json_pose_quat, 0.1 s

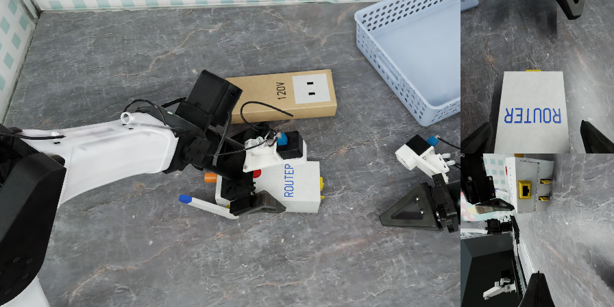R 237 -169 57, -16 92 -37, 9 -35 -93, 0. L 296 5 61, -1 -70 -71, -100 2 0, 92. Camera -1 5 713, 47 11 -88, 6 -99 -9
{"right": {"position": [0.237, -0.169, 0.057], "rotation": [0.562, -0.822, -0.083, 0.040], "gripper": 0.000}, "left": {"position": [0.296, 0.005, 0.061], "rotation": [0.268, 0.649, -0.660, 0.267], "gripper": 0.092}}

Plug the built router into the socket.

{"right": {"rotation": [0.562, -0.822, -0.082, 0.040]}, "left": {"position": [0.299, 0.000, 0.046], "rotation": [0.264, 0.654, -0.657, 0.266]}}
